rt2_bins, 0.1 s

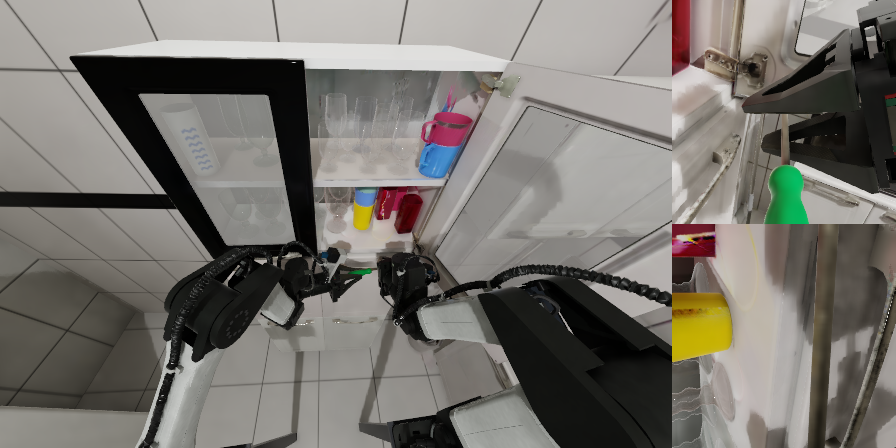R 384 -212 53, 87 -2 -50, -50 -10 -86, 29. L 353 -123 53, 20 -98 -6, -96 -21 20, 19. Camera 54 -21 582, 69 -9 -72, -11 -99 2

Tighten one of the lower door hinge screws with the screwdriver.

0 130 124 122 124 127 122 174 129 127 123 124 149 128 255
